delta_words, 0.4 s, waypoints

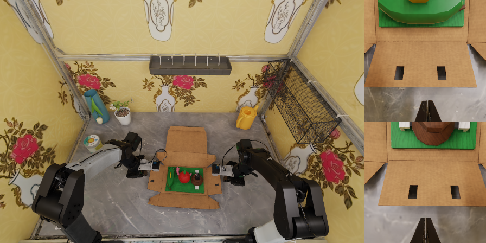R 217 789 334, -35 94 2, 5 0 100, 0. L -168 786 357, 35 94 -2, -7 1 -100, 0. Camera 845, 1 75 66, 100 -1 0

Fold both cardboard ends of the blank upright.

R right 2 up 1 away 10 tipaway 1 ccw 1 tipleft 1 L down 2 away 8 cw 1 tipright 1
